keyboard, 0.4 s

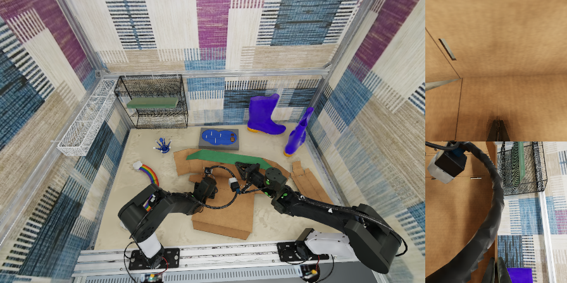R 106 678 422, -66 14 74, 1 -98 20, 3. L -29 861 420, 17 65 74, 97 -1 -22, 0. Camera 878, -1 77 63, 100 1 0

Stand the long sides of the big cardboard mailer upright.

R> a1 f14 s1 x3 L> a1 r3 w1
